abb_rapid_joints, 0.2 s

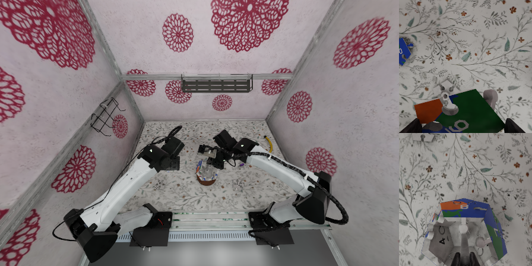R joints 45 91 82 -52 -17 -27, 238 8 199, 12 53 -84, 98 -22 0, 10. L joints -33 71 71 -77 -20 -33, 225 225 210, 38 18 -91, 7 -98 -16, 76. Camera -56 59 799, 64 0 -77, 0 -100 0
T_ROB_R: MoveAbsJ [44.6,90.9,82.3,-52.2,-17.4,-27.4], vmax, fine, tool0;
T_ROB_R: g_MoveTo 9.5;
T_ROB_L: MoveAbsJ [-33.4,71.4,71.3,-76.8,-20.1,-33.2], vmax, fine, tool0;
T_ROB_L: g_MoveTo 76.2;

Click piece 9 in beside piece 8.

T_ROB_R: MoveAbsJ [44.9,92.3,81.5,-55.4,-16.4,-27.0], vmax, fine, tool0;
T_ROB_R: g_MoveTo 0.0;
T_ROB_L: MoveAbsJ [-43.2,66.5,68.6,-72.6,-22.1,-42.7], vmax, fine, tool0;
T_ROB_L: g_MoveTo 35.6;
